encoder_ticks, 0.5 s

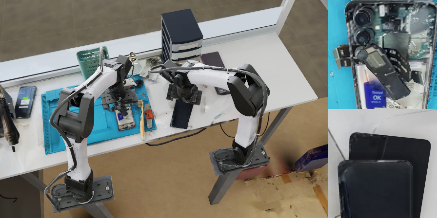R joints 36 100 68 -54 12 61, 284 -147 60, 18 -11 -98, -43 -90 2, 91. L joints -32 112 86 -64 1 -33, 309 116 67, 0 -1 -100, 3 -100 1, 92. Camera -341 85 1106, 50 -11 -86, -23 -97 0
2454,3186,2822,1437,2184,2738,91,1688,3322,3029,1316,2059,1671,92

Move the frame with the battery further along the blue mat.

2462,3164,2826,1432,2196,2739,92,1683,3327,3025,1318,2064,1664,92
